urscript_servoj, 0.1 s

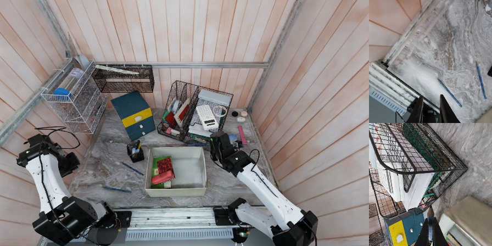R joints 29 58 55 -40 19 100, 288 -208 219, 76 6 -65, -64 -16 -75, 6. L joints 41 69 73 -79 1 1, 176 452 202, 20 16 -97, 64 -77 1, 22. Camera -120 -55 886, 63 -1 -77, -2 -100 0
servoj([0.5080, 1.0194, 0.9578, -0.6911, 0.3284, 1.7471]) # right
rq_move(239) # right
servoj([0.7177, 1.2009, 1.2783, -1.3842, 0.0208, 0.0118]) # left
rq_move(196) # left

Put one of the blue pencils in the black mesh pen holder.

servoj([0.6921, 1.0964, 0.9517, -0.4171, 0.5965, 1.5949]) # right
rq_move(255) # right
rq_move(197) # left
